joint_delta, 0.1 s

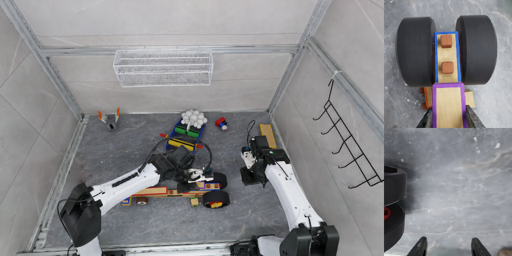R joints 1 77 66 -70 0 -8, 249 -298 143, 14 1 -99, 15 -99 1, 45. L joints -51 106 86 -43 21 36, 239 -79 133, -1 -56 -83, -100 2 0, 31. Camera -67 -30 912, 61 -4 -79, -5 -100 2

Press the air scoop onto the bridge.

R500500500500500500501 L500500495498497497469
